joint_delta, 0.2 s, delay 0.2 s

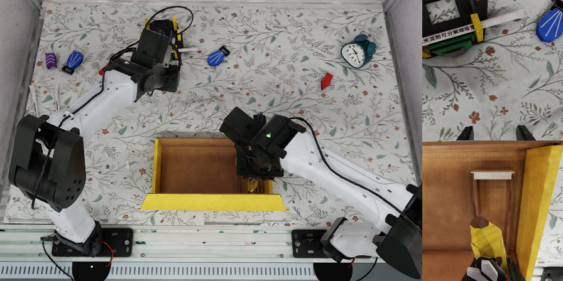R joints 49 89 68 -69 -2 51, 169 -100 104, -1 1 -100, -3 -100 -1, 24. L joints -23 110 78 -28 -1 -10, 437 124 89, 50 -18 -85, -23 -97 7, 36. Camera -6 11 867, 31 -1 -95, 1 -100 1

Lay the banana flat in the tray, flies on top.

R503512496509505498496
